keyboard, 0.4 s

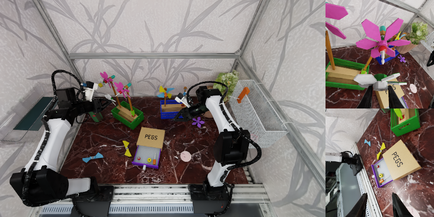R 75 610 442, -81 58 -5, 42 65 64, 37. L -291 535 500, 65 38 66, 76 -40 -51, 20. Camera 878, 0 76 65, 100 0 0

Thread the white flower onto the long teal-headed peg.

L> d4 r1 w7 x20
